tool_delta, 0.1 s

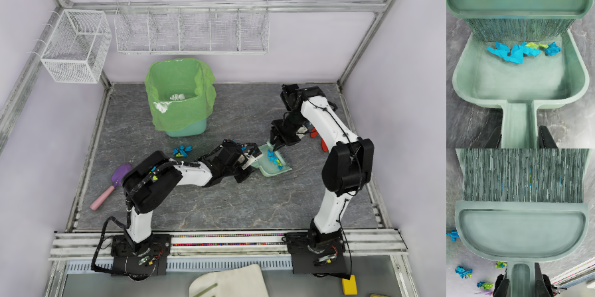R 195 799 447, -33 93 -16, 42 -1 -91, 22. L 120 896 407, 70 63 34, 44 0 -90, 26. Camera 935, 1 88 48, 100 -1 0

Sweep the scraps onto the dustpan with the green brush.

R506500485500518500478 L503500499500501500474
